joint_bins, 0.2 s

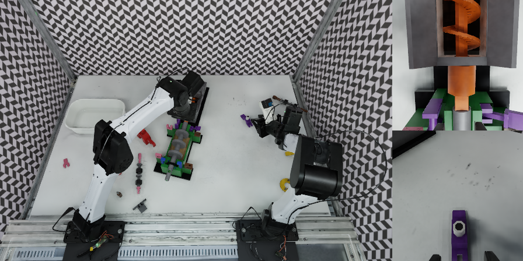R joints -14 97 44 16 -35 -24, 426 -311 79, 76 40 -51, 46 -89 0, 31. L joints -40 132 130 -70 -9 -24, 411 -8 126, 32 -8 -95, -26 -96 -1, 22. Camera -119 -39 880, 52 -1 -85, -1 -100 1

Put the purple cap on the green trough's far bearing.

128 128 128 128 128 128 77 128 128 128 128 128 128 53
